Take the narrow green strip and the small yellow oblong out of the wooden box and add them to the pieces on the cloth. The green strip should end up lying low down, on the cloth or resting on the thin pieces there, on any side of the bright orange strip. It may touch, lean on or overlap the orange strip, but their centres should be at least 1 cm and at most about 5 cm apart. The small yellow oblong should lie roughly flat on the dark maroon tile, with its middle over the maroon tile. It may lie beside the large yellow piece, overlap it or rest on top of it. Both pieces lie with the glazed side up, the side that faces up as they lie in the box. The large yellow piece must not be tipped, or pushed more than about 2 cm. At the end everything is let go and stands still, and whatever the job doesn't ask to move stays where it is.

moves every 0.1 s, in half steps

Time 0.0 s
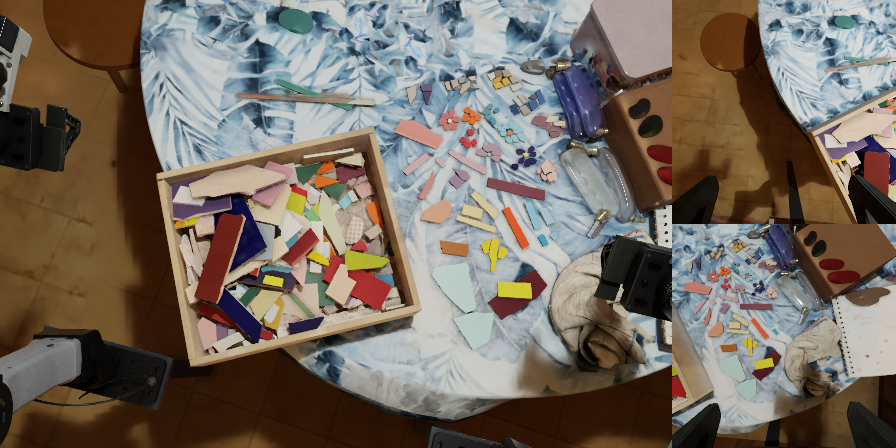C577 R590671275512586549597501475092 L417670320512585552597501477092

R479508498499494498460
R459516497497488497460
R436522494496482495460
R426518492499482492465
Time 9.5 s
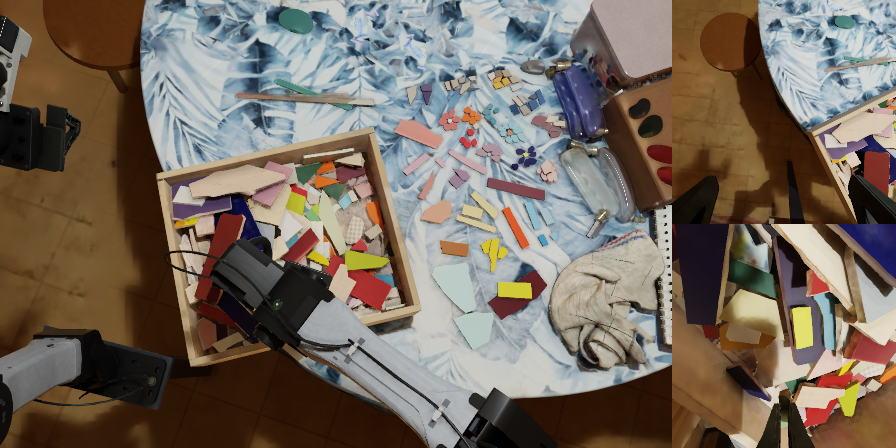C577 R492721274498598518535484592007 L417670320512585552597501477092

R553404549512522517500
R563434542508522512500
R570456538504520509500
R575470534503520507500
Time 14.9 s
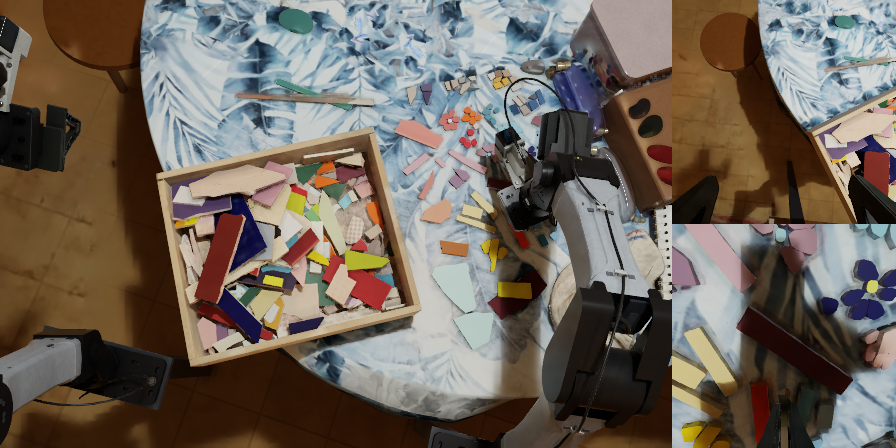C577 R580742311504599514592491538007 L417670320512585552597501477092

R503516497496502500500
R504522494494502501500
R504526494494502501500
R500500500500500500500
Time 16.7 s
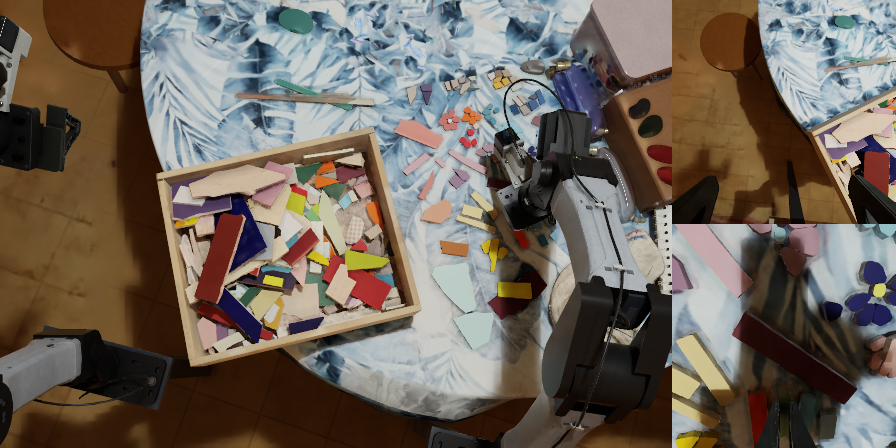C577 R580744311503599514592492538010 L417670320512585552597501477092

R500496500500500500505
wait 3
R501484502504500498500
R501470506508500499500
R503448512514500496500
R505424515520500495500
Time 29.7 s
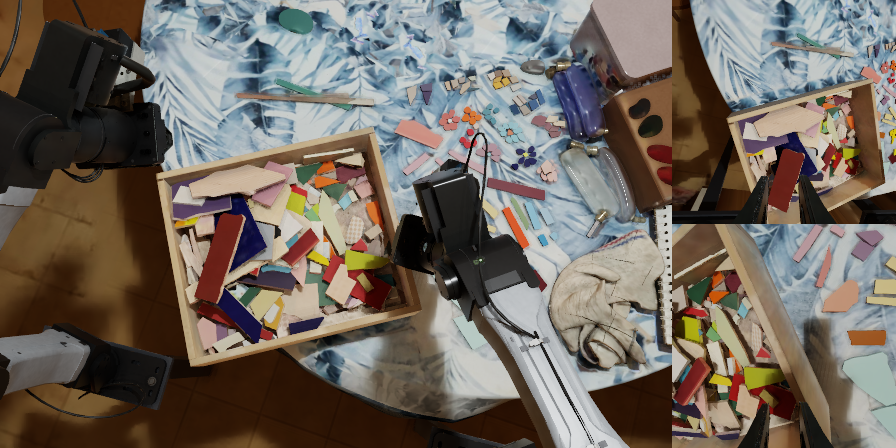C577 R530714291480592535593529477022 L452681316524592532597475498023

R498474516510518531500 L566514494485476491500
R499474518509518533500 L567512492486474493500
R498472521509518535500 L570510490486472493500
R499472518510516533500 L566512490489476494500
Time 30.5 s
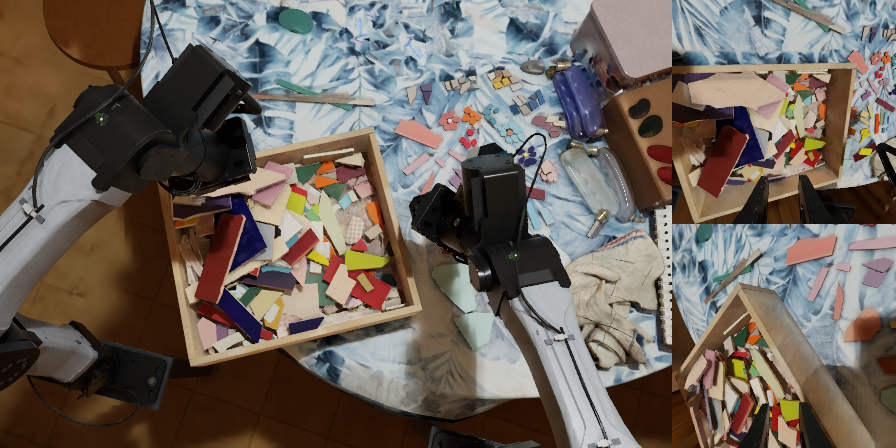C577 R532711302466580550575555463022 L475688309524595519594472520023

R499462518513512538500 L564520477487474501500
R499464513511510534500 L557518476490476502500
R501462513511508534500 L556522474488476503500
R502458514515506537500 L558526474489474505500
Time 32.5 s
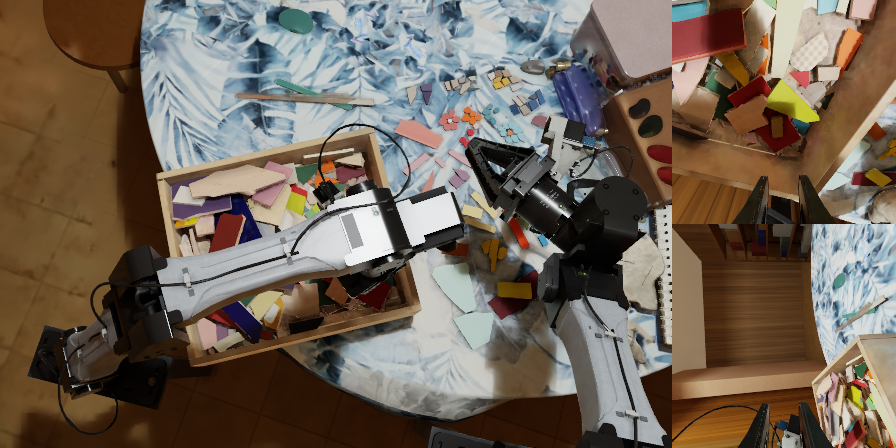C577 R545688316432512572508599492022 L515719282500600501583500556023

R498496461501476517500 L509546491501492513500
R495498465499478513500 L506536495500494511500
R495502465500480511500 L505530498502496510500
R497502464501480508500 L504528498502498510500
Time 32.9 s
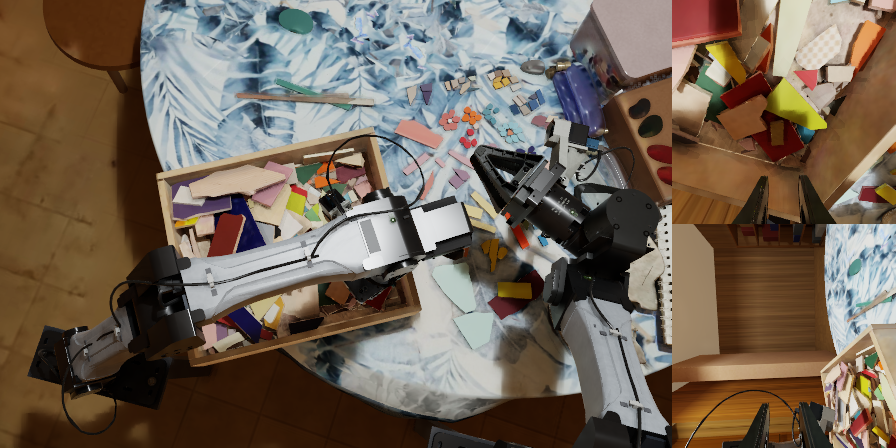C577 R546687313426505567503600496022 L516724281496600500581504558023

R497506464499482507500 L499526498502498510500
R498506466501482506500 L499526498502498510500
R498504466501482506500 L500526500501498508500
R498506466500484504500 L500526500501500508500
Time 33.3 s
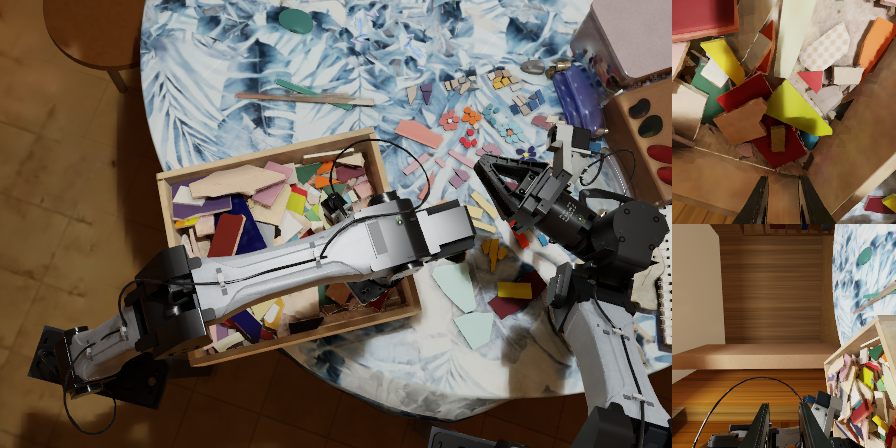C577 R547686310422501563500600499022 L516727280493600499581506558023

R496508471497486503500 L500522500501500508500
R495506478497490503500 L500516500503500507500
R496506482498492501500 L500512500502500505500
R498506486498494501500 L499508498
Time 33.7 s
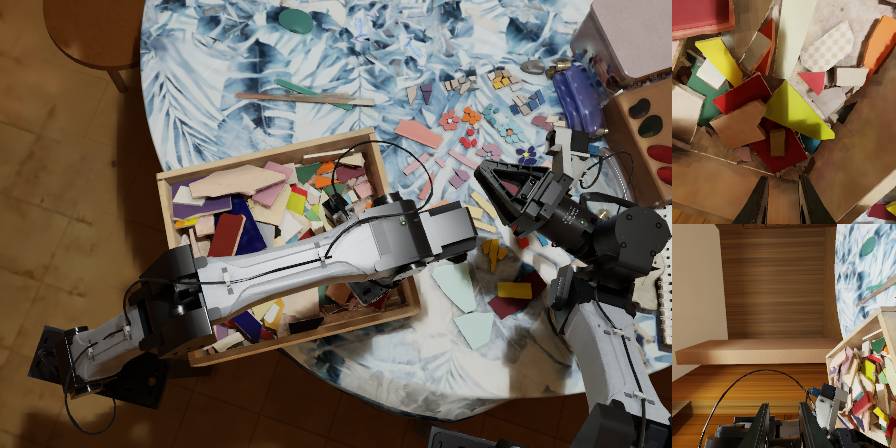C577 R547686308420500560498600498022 L516728280492600499581507558023

R496506486 L498508501
R497506488 L498508501
R498504490 L498508501
R499500494 L500506500
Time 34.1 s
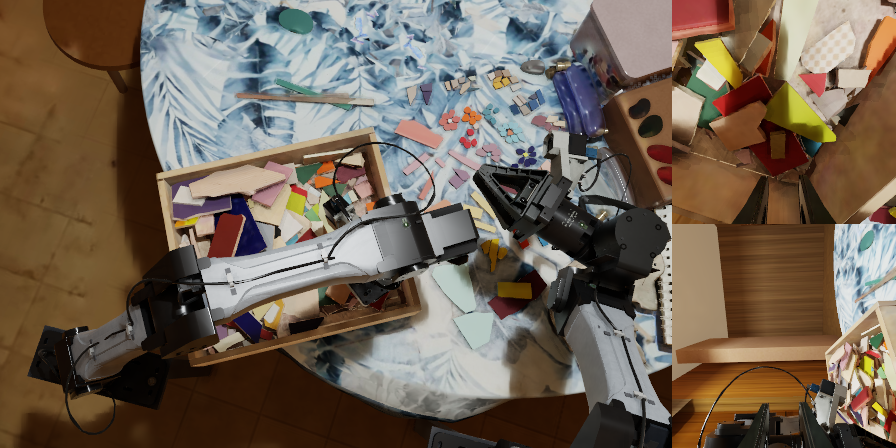C577 R547687307419500559498600497022 L516729280490600499581508558023

R498500496
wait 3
L499506498
L498512495499500503500
L497518493498500505500
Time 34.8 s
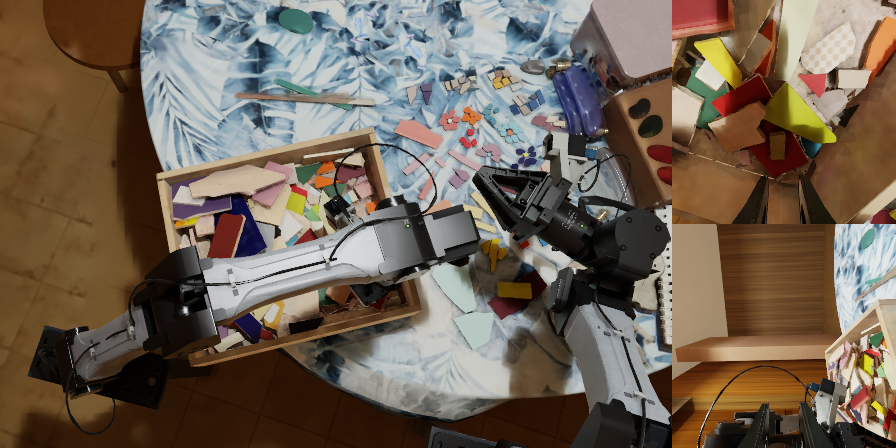C577 R547688307419500559498600497023 L516730280490599500581508558023

L498522490498502505500
L499524492499502507500
L497522493499502507500
L498522495498500505500
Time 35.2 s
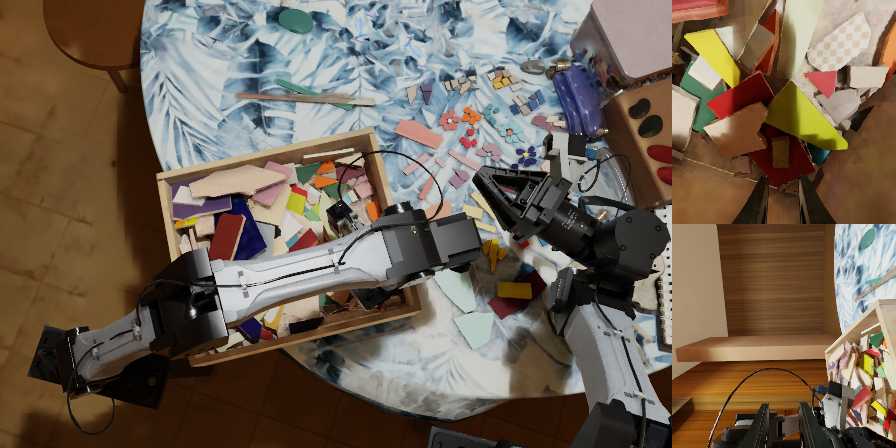C577 R547688307419500559498600497023 L516733279486599499581512558023

L498518495498500505500
L496518495
L498516495
L496518495498500505500
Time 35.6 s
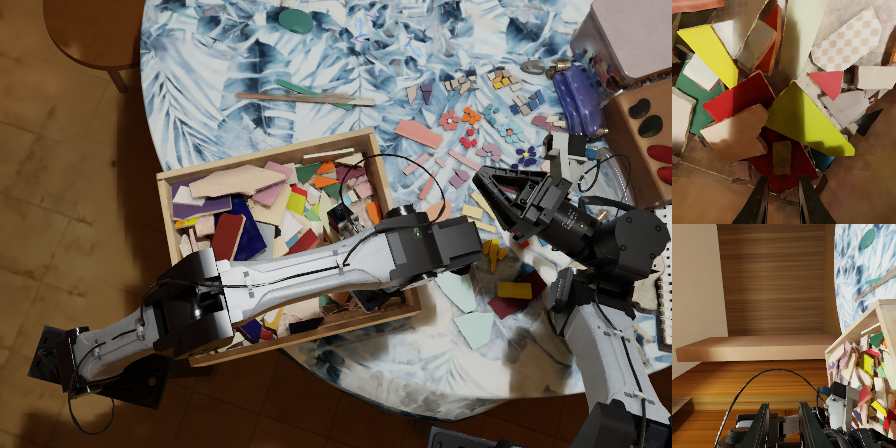C577 R547688307419500559498600497023 L516735278485599499581513558023

L494524496498500505500
L494528496497500508500
L494524496498500505500
L495524498498500505500
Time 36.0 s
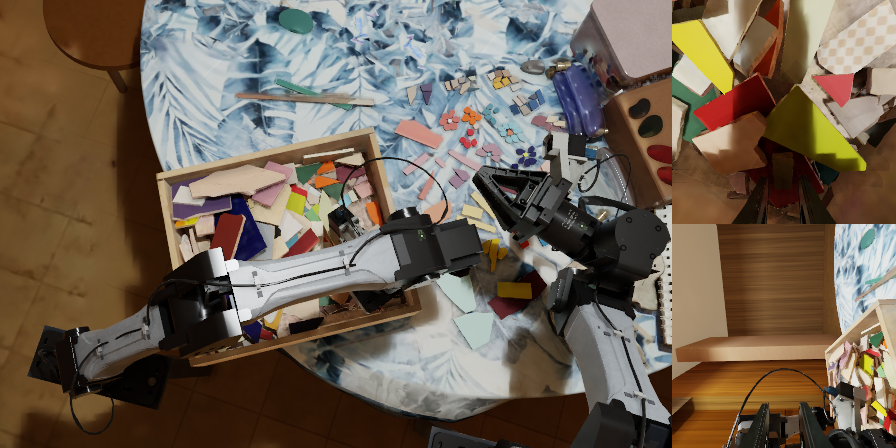C577 R547688307419500559498600497023 L515738278482598498580516558023

L495522498498500505500
L494524496498500505500
L495518498
L495516498
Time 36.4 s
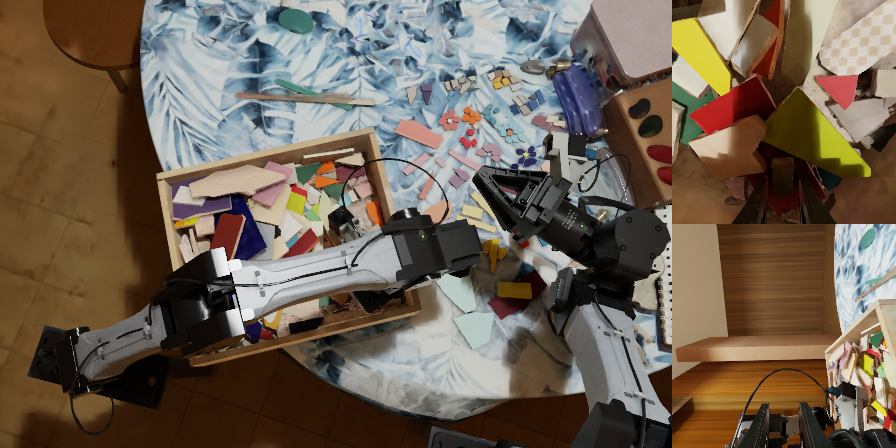C577 R547688307419500559498600497023 L515739278481598498580517557023

L497516497
L495516498
L495516498
L495516498
L495516498
L495516498
L500500500500500500500
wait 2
L503498501
L503496501
L503494501
L503492501
L503492501
L503492501500500500486
L503492501500500500486
L505492502501500497494
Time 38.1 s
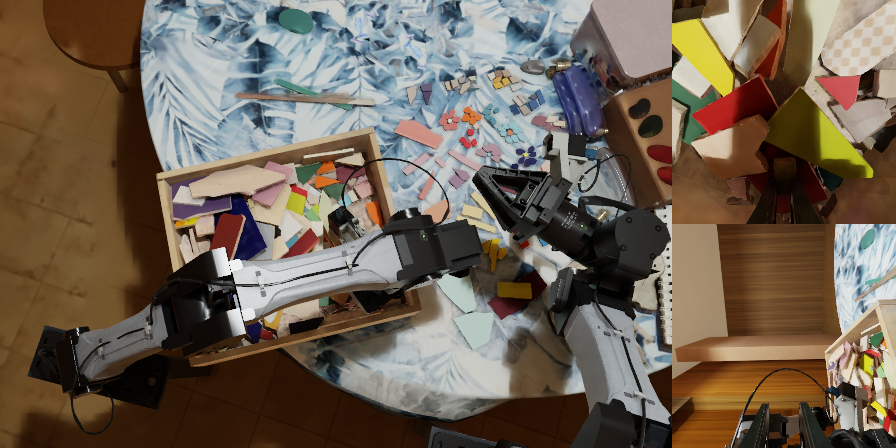C577 R547688307419500559498600498023 L515739278480598498580518557011

L505492502
L505492502
L503492503
L505492502
L503492503
L503492503
L503494501
L503494501
L503494501
L503494501
L503494501
L503494501
L503494501
L503494501
L503494501
L500496500
hold
L498496501
L497496499
hold
hold
L497496499
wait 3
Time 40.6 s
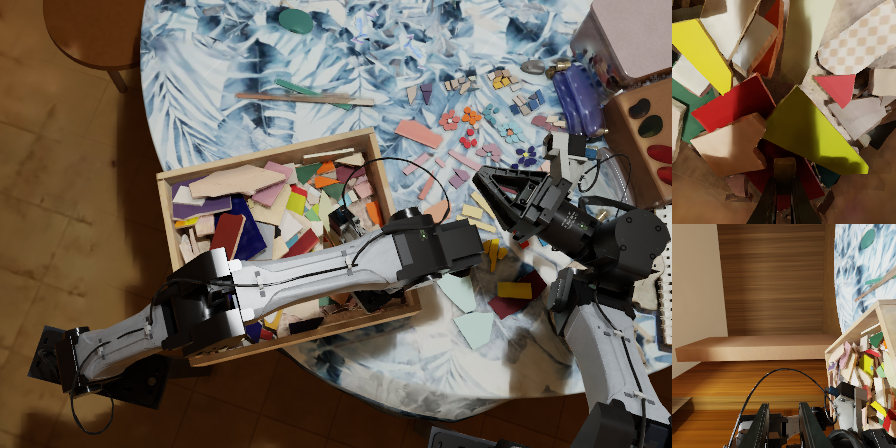C577 R547688307419500559498600498023 L515738278481598498580517557011

hold
hold
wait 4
L503486501500500496500
L505470502501500493500
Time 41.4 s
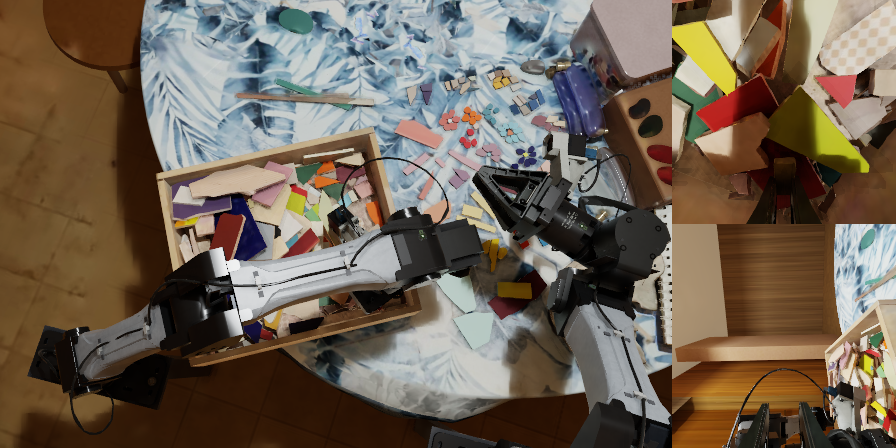C577 R547688307419500559498600498023 L515737278481598498580516558011

L508440503504500485500
L512420503505500478500
L511432504504500480500
L505432502504504480500
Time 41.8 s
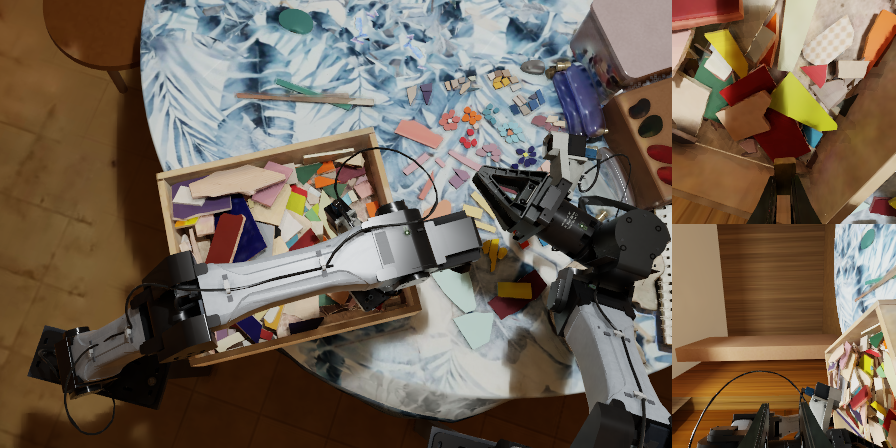C577 R547688307419500559498600498023 L516726278492600501581506558011

L501434502502508481500
L498440501502510481500
L497430503504514474500
L495424504503518468500
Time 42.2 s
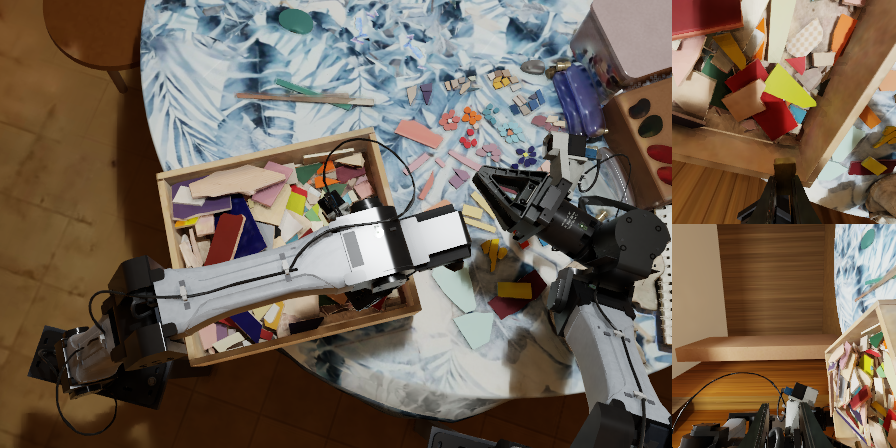C577 R547688307419500559498600498023 L517714278506600505584492554011

L494446501501516478500
L491448504499518474500
L491454509499520470500
L485454511500522465500
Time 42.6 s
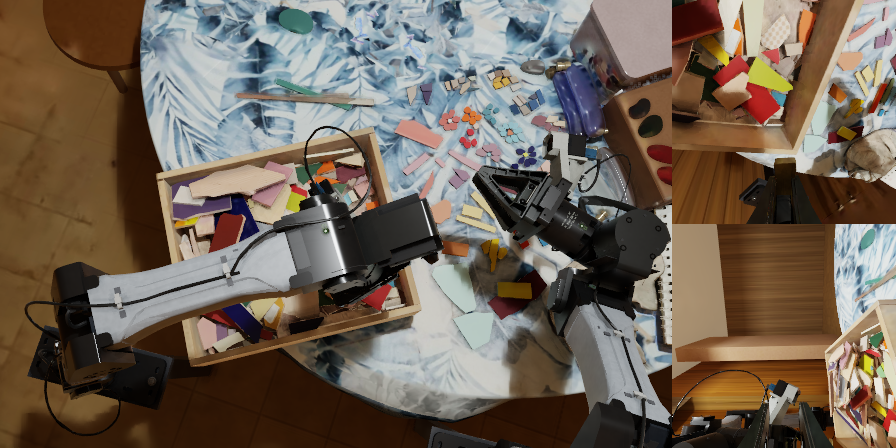C577 R547688307419500559498600498023 L516704280525597507585475547011

L483448510502524462500
L484456507502526462500
L483466506501526464500
L485478507501528464500
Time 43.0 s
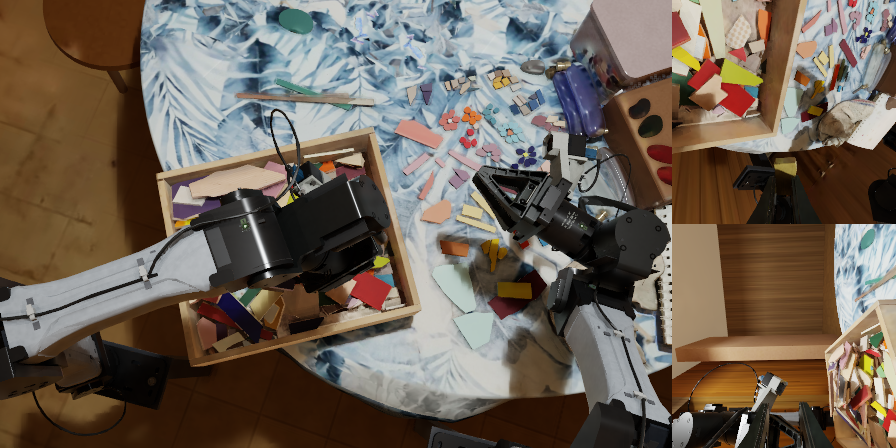C577 R547688307419500559498600498023 L514695283549587509579452537011

L485482507501528464500
R495498498500498500500 L485486505501530464500
R488500497500496500500 L484488503501530464500
R473500495500490500500 L486492502502530462500
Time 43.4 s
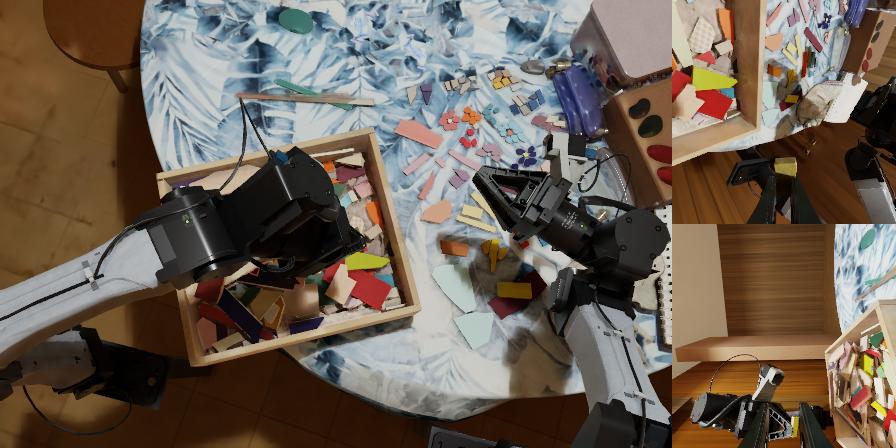C577 R547688307419500559498600498023 L512691285566575507571436529011

R458500490500486500500 L486494502502532462500
R442502484499480498500 L485496500502532462500
R434502481499478498500 L487498499502532462500
R428502476499476498500 L488500497502534462500
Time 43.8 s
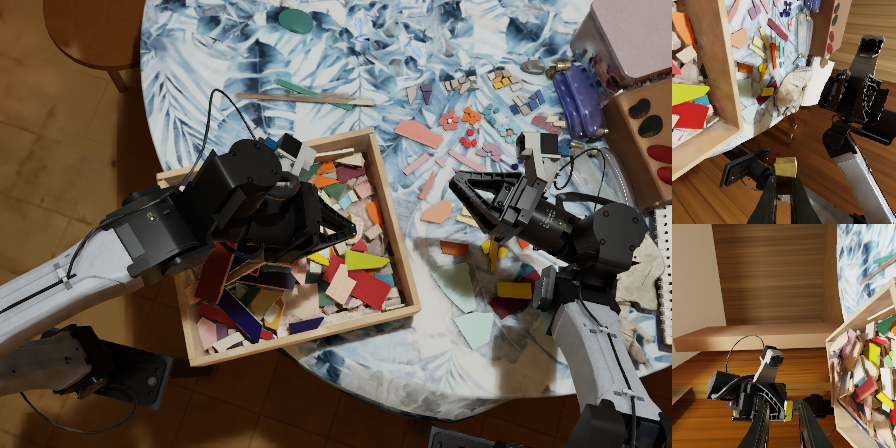C577 R538688305414501550499600496023 L509688289584555503554417517011

R424498473502474499500 L487502495502534462500
R422500469502472499500 L487502495502534460500
R426502468500472500500 L486502493501534462500
R450502477500480500500 L488504488497528475500
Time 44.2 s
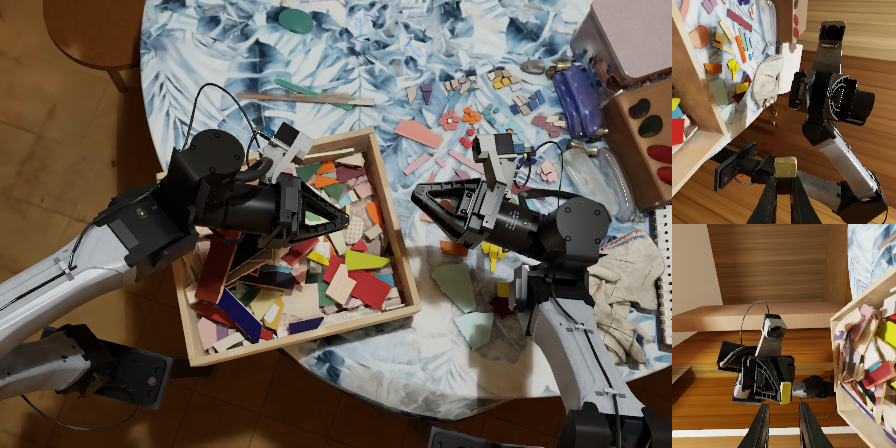C577 R526688300407501538500600497023 L507687291594535495535407508011

R457502478500484500500 L490506487498528477500
R462504480499484498500 L492504493499526474500
R459504477499484498500 L490508498498522477500
R470502483500488500500 L493520494491518489500
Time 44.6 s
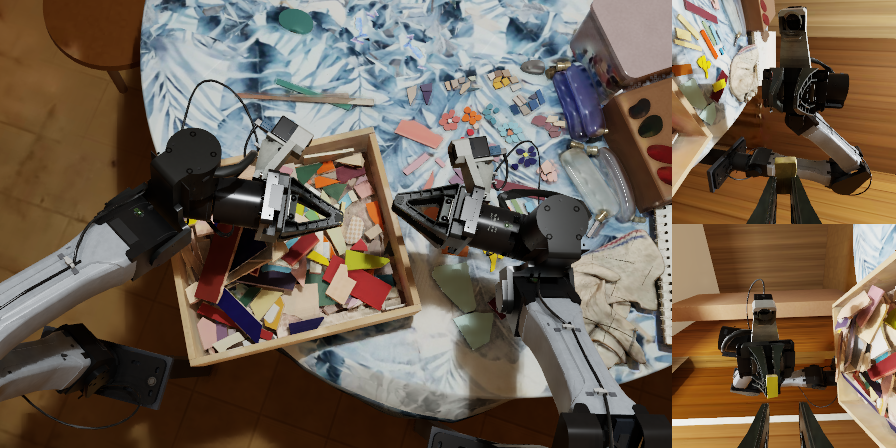C577 R520689297405501531500600496023 L506684291597519488519402500011

R476498485502490499500 L496528495490518492500
R478500486500490500500 L496524502491518491500
R476502485500490500500 L495526504491516491500
R478500486500490500500 L495528502490516492500
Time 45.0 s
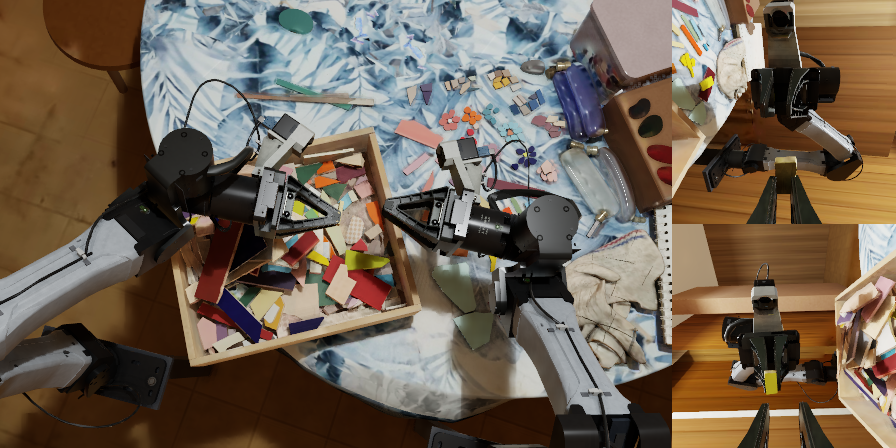C577 R517688296404501527500600497023 L506683291598510483510401497011

R481502487500490500500 L496528500490516493500
R481502487498490501500 L495530502490516493500
R479502488498490501500 L494528505491516491500
R484504490497492499500 L495530504488514497500
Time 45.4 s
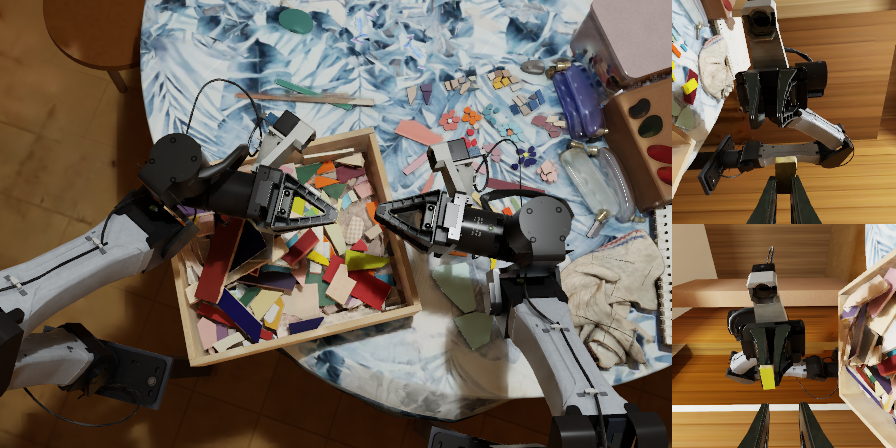C577 R515688294403501524500600498023 L505683292598501478499400494011

R489506494496496500500 L497534503485510505500
R494504496 L499530503487508506500
R494502496 L499526503491506504500
R494502496 L500528504492504506500
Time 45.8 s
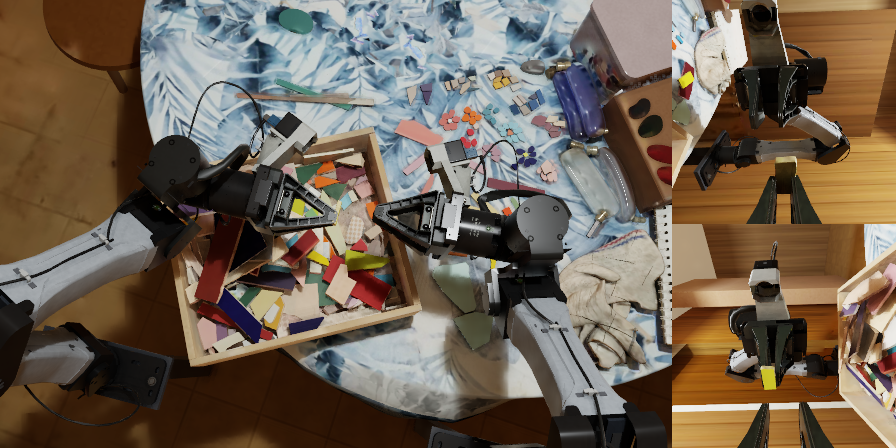C577 R515689294403501523501600497023 L505683291597500476499400496011

R494502496 L501528506492504506500
R495502498 L500520504495504504500
L499512503
hold
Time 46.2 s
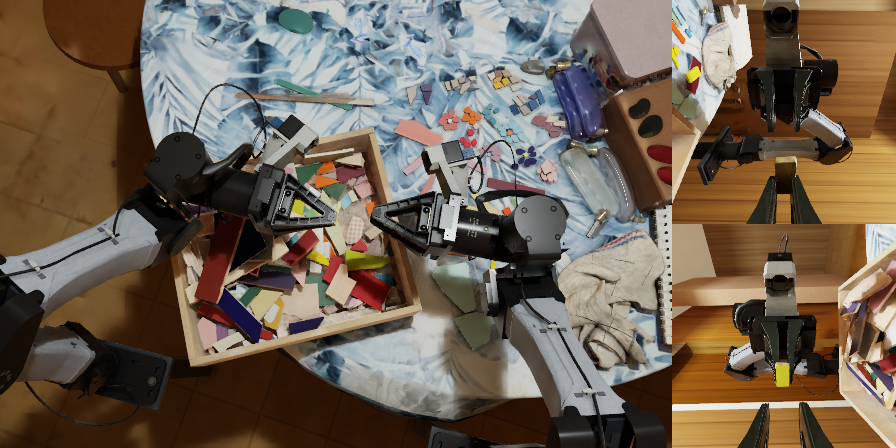C577 R514689293403501522501600497023 L504687292597501475501400500011

hold
hold
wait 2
R495502502
R489502505500502500500
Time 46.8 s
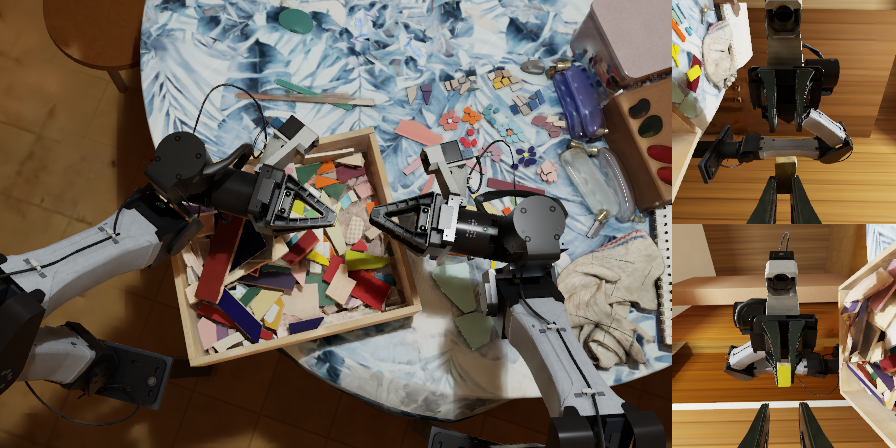C577 R513688293402501522501600497023 L504687292597502474502400500011

R485502507500504500500
R485502511498508501500
R485502516497510499500
R486504517497510499500
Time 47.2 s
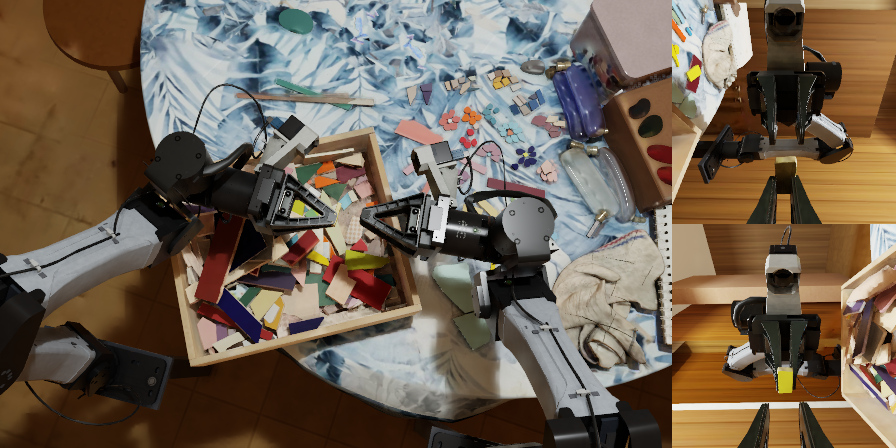C577 R510688293402501522501600497023 L504687292597502474502400500011

R490504516497510499500
R490500516502510499500
R488500517502510499500
R487500515502510499500
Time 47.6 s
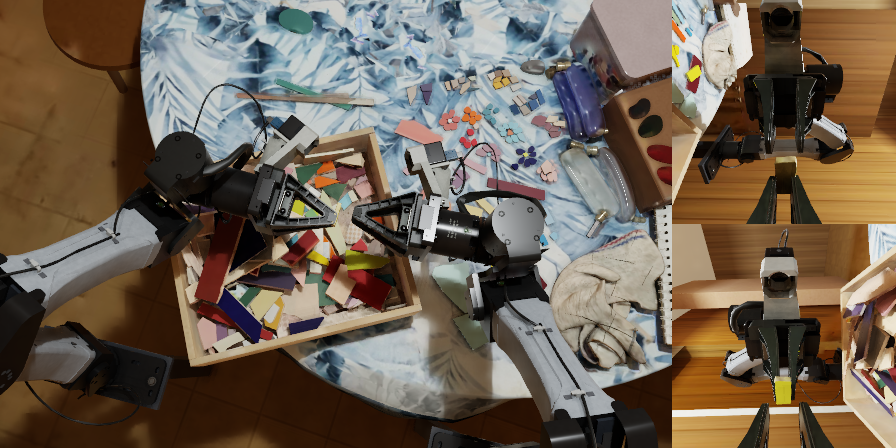C577 R508689294403502524501600497023 L504687292597502474502400500011

R487500515502510499500
R487500515502510499500
R488500517502510499500
R487502515502510499500
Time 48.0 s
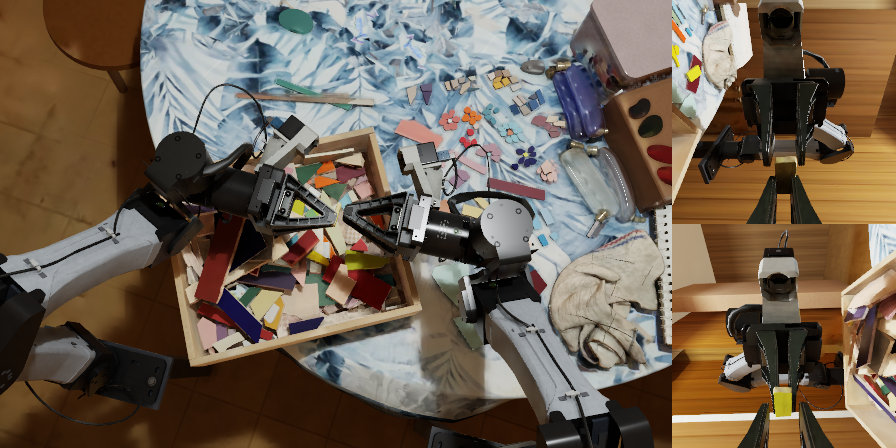C577 R505689294404502527501600497023 L504687292597502474502400500011

R487500515502510499500
R484500514502510499500
R489502514502508499500
R495502513502508499500
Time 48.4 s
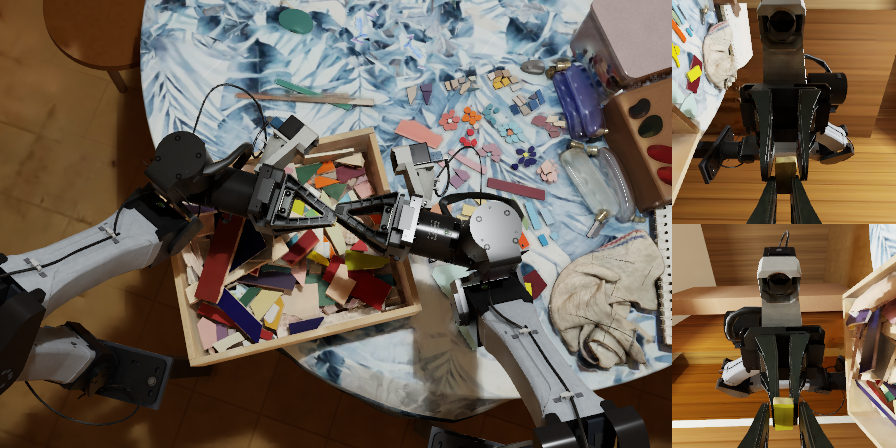C577 R502689295404502529501600497023 L504687292597502474502400500011

R499502512502506499500
R500502511
R502502510
R501502508
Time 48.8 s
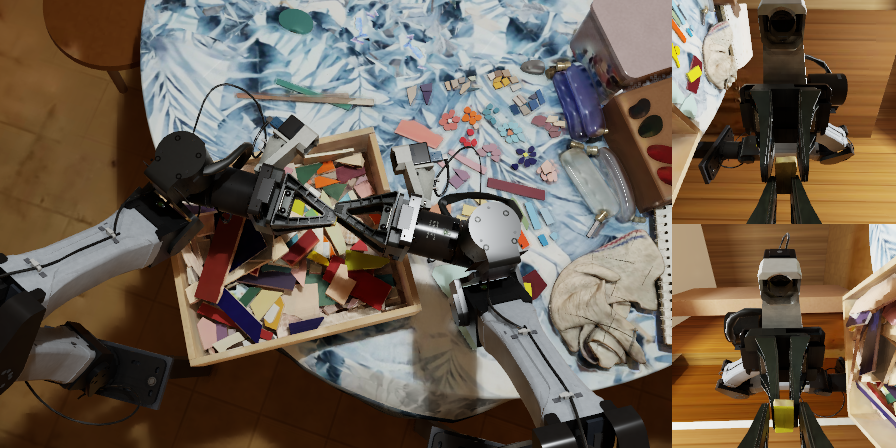C577 R502689295404502529501600497023 L504687292597502474502400500011

R501502508
R501502508
R501502506
R500502504
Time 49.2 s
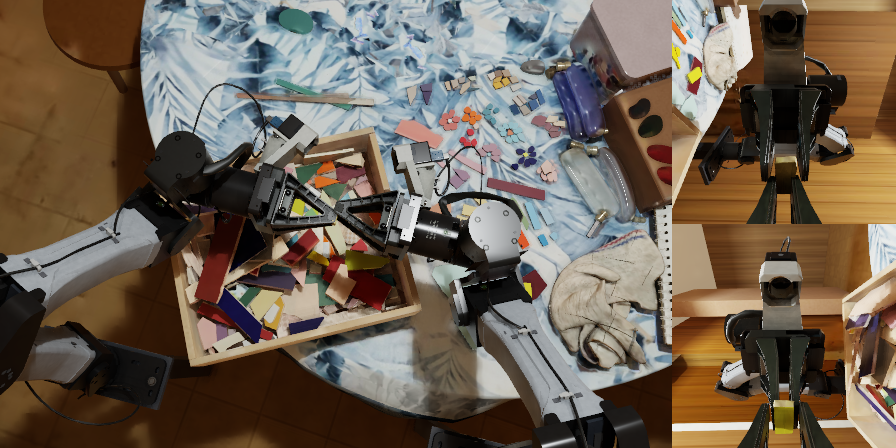C577 R502689295405502530501600498023 L504687292597502475502400500011

R500502504
R500502504
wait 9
R502500504498502501500
R501500506498504501500
R501502506
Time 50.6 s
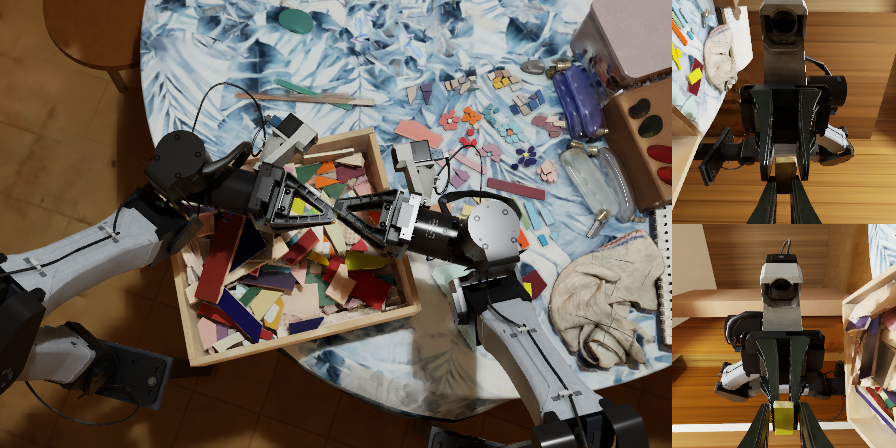C577 R502689296405502531501600499023 L504687293597502475502400500011

R500502504
hold
hold
hold
R501502502497502499505
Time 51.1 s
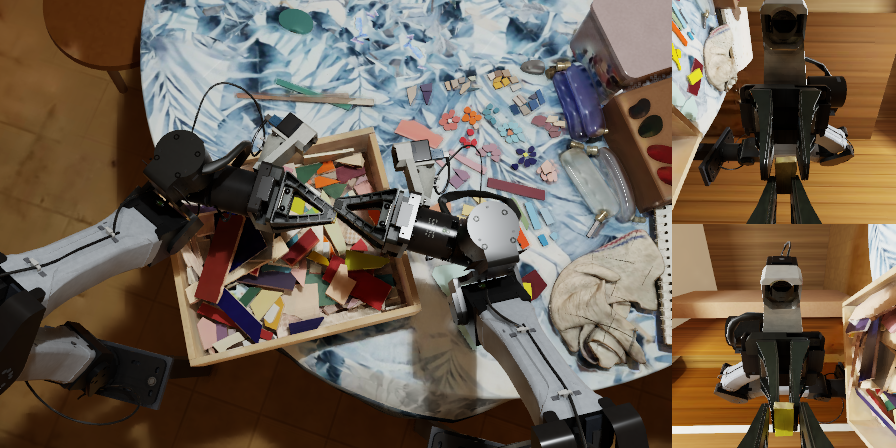C577 R502689296405501532501600499023 L504687293597502475502400500011

R501502502497502499505
hold
hold
hold
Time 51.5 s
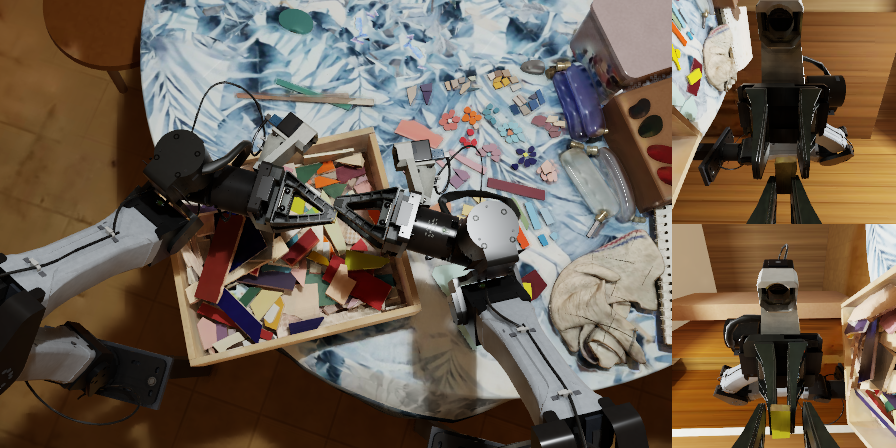C577 R502689297405502533501600498028 L504687293597501475501400500011

hold
hold
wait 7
R501496497
R502494499503500501500
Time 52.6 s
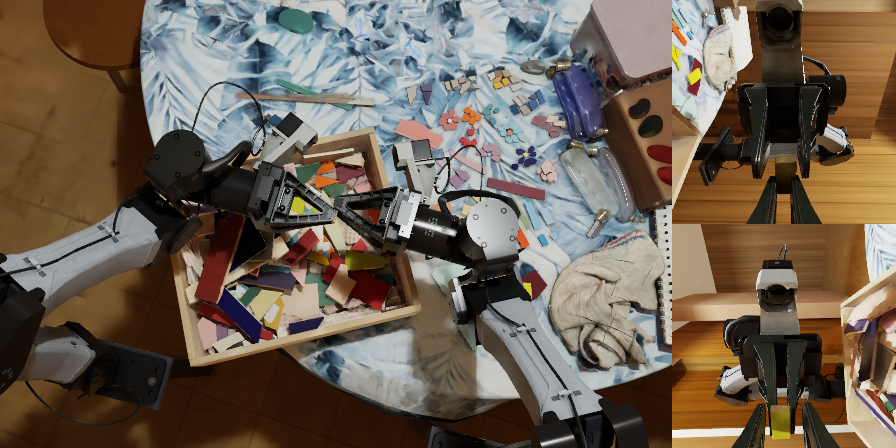C577 R502689297405502533501600497028 L504687293597501475501400500011

R500494500
R501494502503502503500
R501494502
R501494497
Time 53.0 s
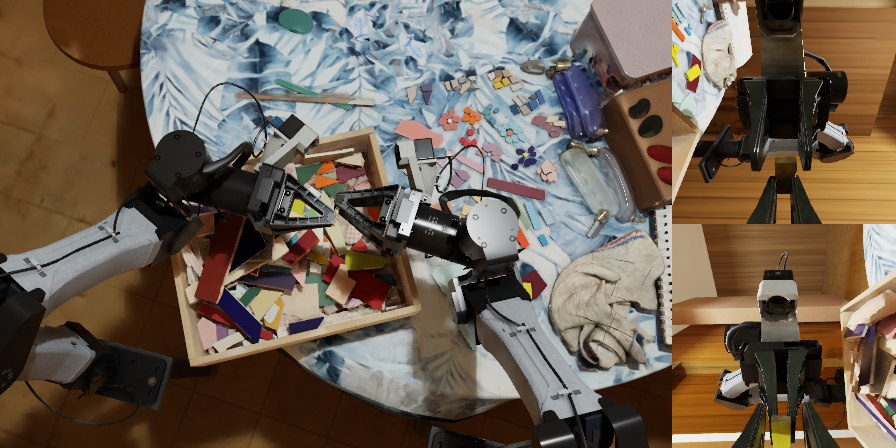C577 R502689298406502535501600497028 L504687292596501473501400500011

R499494492 L501500506
R498494490 L501500506
R498496490 L501500506
R498500490 L501500506
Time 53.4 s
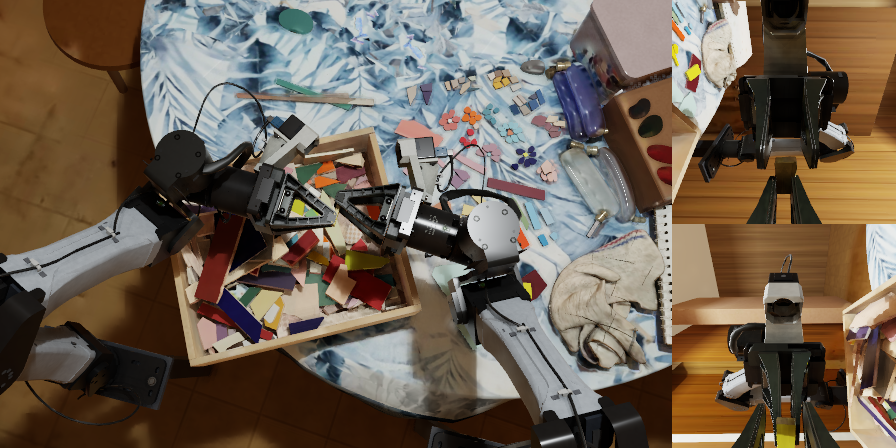C577 R502688298407501536500600499028 L504687292596501473501400500011

R499502492 L501500506
R499502492 L500500504
R499504494 L500500504
R499502494
